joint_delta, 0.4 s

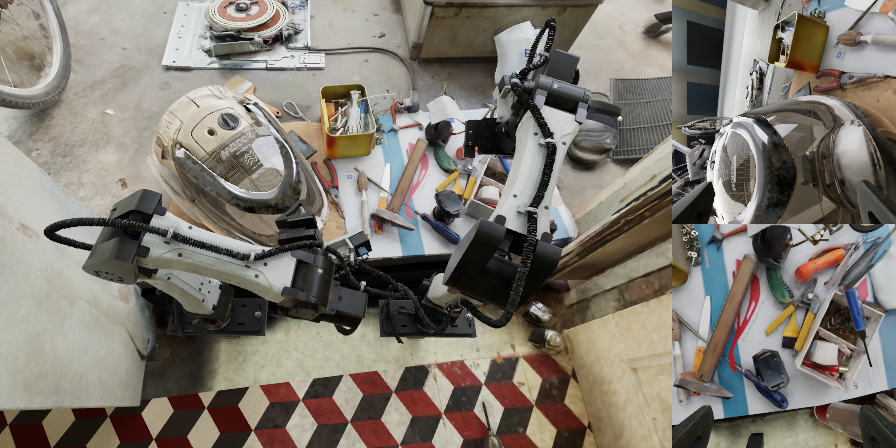R joints -24 78 85 -73 -9 -19, 280 -328 249, 42 -3 -91, -5 -100 1, 93. L joints -99 79 56 -84 -68 -34, 126 27 211, 93 -4 -36, -35 -26 -90, 91. Camera -196 -11 842, 46 -2 -89, 1 -100 2

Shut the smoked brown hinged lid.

R500500500500500500501 L493490509456488498501
